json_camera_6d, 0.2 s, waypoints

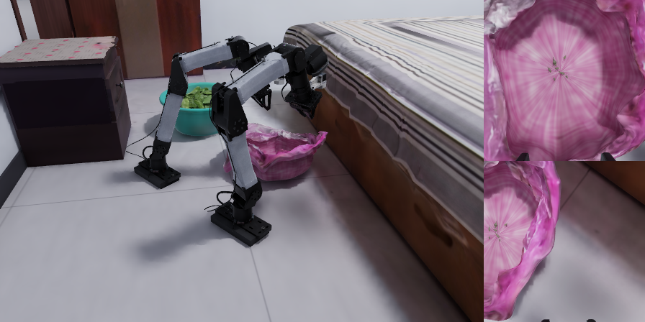R 218 -152 1208, 32 58 75, 73 35 -58, 23. L 88 -211 1397, 38 78 49, 36 36 -86, 45. Camera 797, 0 -87 -50
{"right": {"position": [0.218, -0.152, 1.208], "rotation": [0.602, -0.734, 0.314, 0.732, 0.350, -0.584], "gripper": 0.023}, "left": {"position": [0.088, -0.211, 1.397], "rotation": [0.848, -0.509, 0.146, 0.364, 0.361, -0.858], "gripper": 0.045}}

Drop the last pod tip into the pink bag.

{"right": {"position": [0.218, -0.152, 1.208], "rotation": [0.601, -0.735, 0.314, 0.733, 0.351, -0.582], "gripper": 0.024}, "left": {"position": [0.085, -0.219, 1.398], "rotation": [0.848, -0.513, 0.134, 0.360, 0.373, -0.855], "gripper": 0.045}}
